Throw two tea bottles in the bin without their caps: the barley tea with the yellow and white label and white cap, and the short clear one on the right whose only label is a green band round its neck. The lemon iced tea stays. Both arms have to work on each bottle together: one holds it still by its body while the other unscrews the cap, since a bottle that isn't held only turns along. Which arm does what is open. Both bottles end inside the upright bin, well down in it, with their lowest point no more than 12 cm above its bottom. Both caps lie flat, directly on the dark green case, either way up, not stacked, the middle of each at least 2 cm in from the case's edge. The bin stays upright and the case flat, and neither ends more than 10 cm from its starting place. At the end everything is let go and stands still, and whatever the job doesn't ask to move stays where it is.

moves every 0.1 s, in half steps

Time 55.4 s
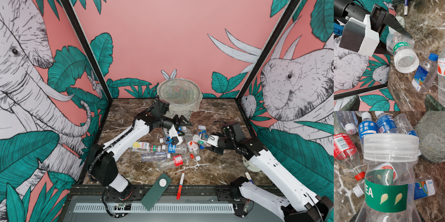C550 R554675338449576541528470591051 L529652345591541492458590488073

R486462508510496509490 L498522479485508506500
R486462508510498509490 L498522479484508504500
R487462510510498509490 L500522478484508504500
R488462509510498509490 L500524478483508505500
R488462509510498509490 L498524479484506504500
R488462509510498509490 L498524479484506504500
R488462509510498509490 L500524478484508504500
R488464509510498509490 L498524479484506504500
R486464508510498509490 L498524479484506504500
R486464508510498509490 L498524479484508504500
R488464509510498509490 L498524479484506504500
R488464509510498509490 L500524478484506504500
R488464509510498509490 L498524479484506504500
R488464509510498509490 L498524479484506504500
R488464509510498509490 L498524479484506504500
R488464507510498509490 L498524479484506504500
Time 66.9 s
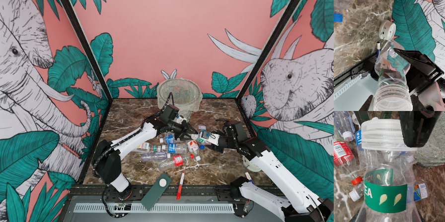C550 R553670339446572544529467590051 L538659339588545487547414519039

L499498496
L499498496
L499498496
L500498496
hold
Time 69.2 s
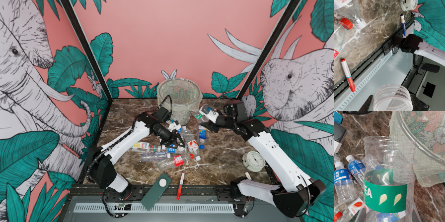C550 R547647360440558555550474583051 L519663325574560470558420483039

R489436554499524509490 L466534462522526517490
R496448545498522507490 L470532467517522517490
R496448545498522507490 L465538466515522518490
R497446546498524507490 L463544465514522520490
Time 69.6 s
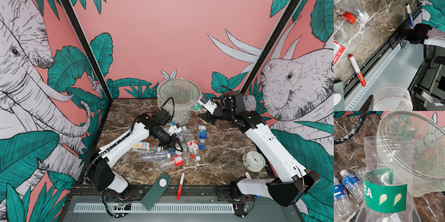C550 R543638368440553559557477579051 L516665320568566468558425469039

R491436555499524509490 L459550460515526522490
R497452542498522505490 L463542467514520518490
R498458544496524506490 L463542467514522520490
R495458547494524507490 L460542464516524519490
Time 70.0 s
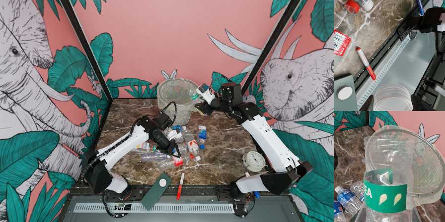C550 R539628376440548564564480574051 L512669315561572466558431458039

R488450558495526508490 L458546458518528523490
R497470542493522505490 L462540470512520521490
R494488545493524505490 L462540470514520520490
R491498553491526506490 L460544470515522522490
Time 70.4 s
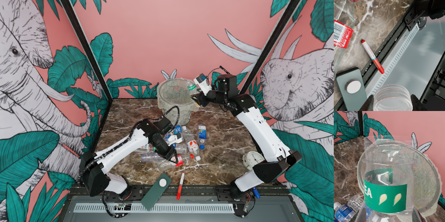C550 R535622384441545568570486570051 L509672309553577465556437446039

R479494573495528508490 L455548462518526523490
R488496558498524505490 L461540472512520521490
R489496560498524507490 L460538475514520520490
R487488565502526510490 L459540473515522522490
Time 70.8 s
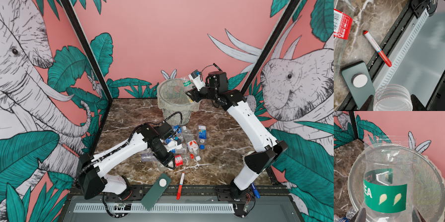C550 R529624394444545570575492565051 L506675304545582466553444436039

R477478580505526513490 L456544465518524523490
R482486565506524509490 L459540473512520521490
R483496567503524507490 L458540474515520522490
R484496569504526509490 L455544473518522523490
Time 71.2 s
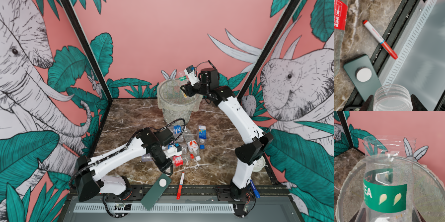C550 R523624404447541574580496560051 L502679299537587468548452426039

R479490577504528511490 L452546465518526525490
R481518572501524508490 L446548465521528526490
R486540563497522503490 L442552467524530529490
R497544546496518500490 L447548474523526525490
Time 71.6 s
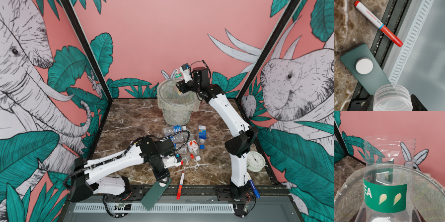C550 R518630415450540577584501555051 L497683291526592471538462416039

R498548539497516497490 L446548476524526527490
R499550535498514494490 L444548477525526527490
R501544530500512494490 L447544480523524525490
R500556528497510493490 L442548478526526528490
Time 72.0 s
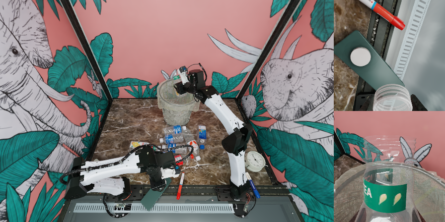C550 R516636419451541577585502553051 L492688285516596477526473407039

R502564527494510491490 L440548478528526528490
R504552522496510491490 L447544484525522527490
R508532516499510492490 L454546497526512522490
R511516511500510494490 L464546506526508518490
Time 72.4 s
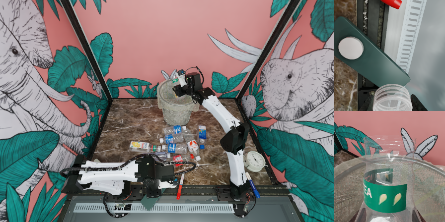C550 R515643421451544576585503553051 L486693280506599484514484402039

R512508508502510493490 L465548505526506518490
R512508508502510493490 L473542508523504515490
R514510508500510494490 L482530514520500512490
R513510506500510494540 L485528517517498511490
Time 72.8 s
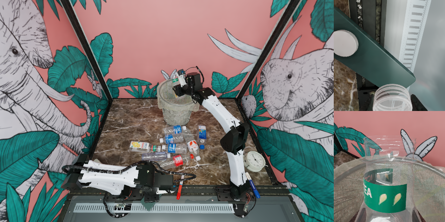C550 R515642422451543576585503553053 L483698278503599490510490401039

R513510506500510494540 L488528518516498509490
R513510506500510494534 L485532517516498509490
R513512506499510492500 L485534517516498509490
R513514506499510492500 L487532516516498509490
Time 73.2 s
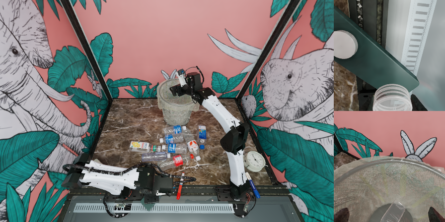C550 R514642422451542576585503553090 L483701278503600493510493401039

R513514506499510492500 L488528518516498509490
R513514506499510492500 L488522518514496509490
R513514506499510492500 L486518518513496510490
R513514506499510492500 L485516517513498510490
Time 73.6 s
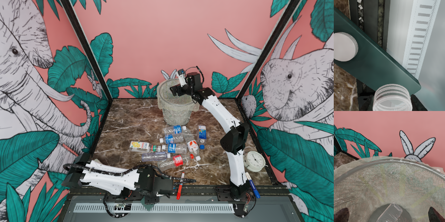C550 R515642422452542577586502552090 L484702278504600495511495401039

R512514504497508493500 L483516517511498511490
R510514503498506494500 L482516515511498511490
R506514500496504495500 L483516517511498511490
R504514499 L483516517511498511490
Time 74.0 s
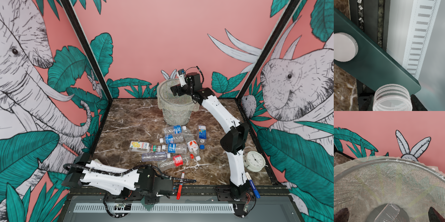C550 R516642423455543579587500549090 L484702278504600495511495401039

R504512499 L483516517511498511490
R502512499 L483516517511498511490
R502512499 L481516518511498511490
R501512497 L484512515509498512490
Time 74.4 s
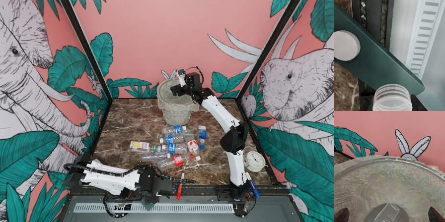C550 R516643423456543579587500549090 L483703279502600497511497401039

R503508497 L489508511507500508490
R503506497 L490504508505500507490
R503506497 L491502506504500505490
R503506497 L491502506504500505490
R503506497 L491502506504500505490
R503506497 L491504506502500506490
R503506497 L491502506502500506490
R503506497 L491502504502500506490
R503506497 L491502504502500506490
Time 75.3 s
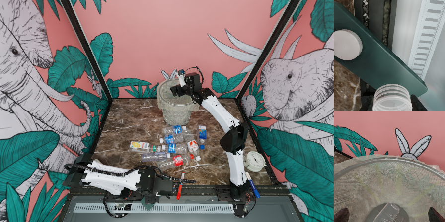C550 R516643423456544578587500549090 L483703280501600499511499401039

R503504497 L491502504502500506490
L491502504502500506490
L491502506502500506490
L491504504502500506490
